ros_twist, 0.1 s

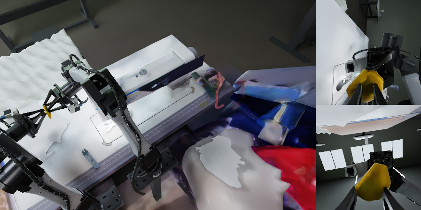R 417 92 172, -12 98 -18, -99 -9 15, 40. L 407 120 168, 41 -89 -19, 7 -18 98, 19. Camera -210 -33 862, 45 -30 -84, -58 -81 -2

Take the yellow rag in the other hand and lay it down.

right_twist: {linear: {x: -0.002, y: 0.006, z: -0.007}, angular: {x: 0.00, y: 0.00, z: 0.00}}
right_gripper: {position: 0.035}
left_twist: {linear: {x: -0.003, y: 0.006, z: 0.005}, angular: {x: 0.00, y: -0.02, z: 0.01}}
left_gripper: {position: 0.024}
